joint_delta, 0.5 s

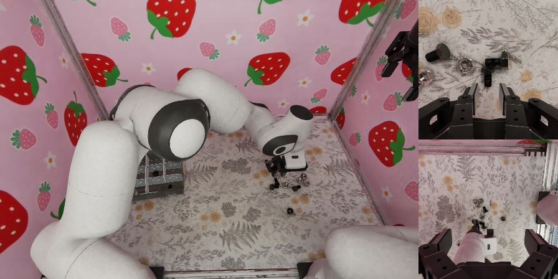R joints -4 -38 -6 -122 -4 84 35, 321 -385 519, 0 0 -100, -100 -1 0, 85. L joints -29 38 -27 -106 24 137 64, 373 -213 64, -1 1 -100, -4 100 1, 26. Camera -114 53 866, 64 0 -77, -2 -100 -2

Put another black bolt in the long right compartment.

R500500500500500500500501 L478545527510530539479501
